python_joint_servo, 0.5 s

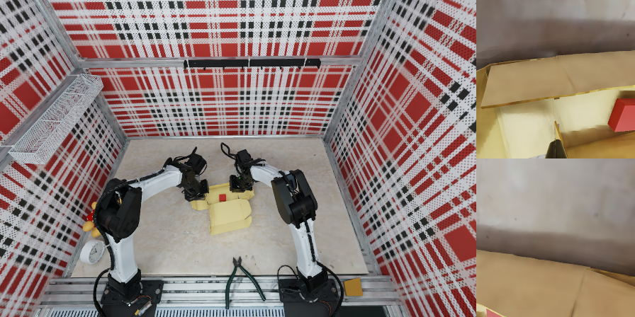R joints 26 125 89 -37 -20 22, 400 -45 16, 10 43 -90, 14 -90 -42, 0. L joints -28 113 81 -47 10 -40, 348 88 41, 8 -25 -97, 19 -95 26, 0. Camera -120 -68 875, 64 0 -77, -1 -100 -1
right.servo_j([0.457, 2.184, 1.556, -0.641, -0.348, 0.390])
right.gripper.move(0.000)
left.servo_j([-0.485, 1.976, 1.419, -0.817, 0.180, -0.704])
left.gripper.move(0.000)

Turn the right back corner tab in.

right.servo_j([0.461, 2.202, 1.551, -0.670, -0.334, 0.390])
left.servo_j([-0.481, 1.971, 1.522, -0.929, 0.191, -0.712])
